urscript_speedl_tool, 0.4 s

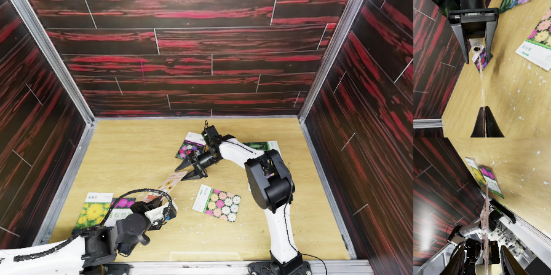R -106 737 426, -87 33 -36, 47 75 -46, 43. L -168 716 317, 35 34 87, 44 77 -47, 4. Camera 883, -1 77 63, 100 1 0

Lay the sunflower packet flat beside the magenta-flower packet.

speedl(in_tool([0.000, -0.003, -0.131, 0.00, 0.01, -0.01]), a=5) # right
rq_move(139) # right
speedl(in_tool([0.000, 0.000, 0.000, 0.00, 0.00, 0.00]), a=5) # left
rq_move(255) # left
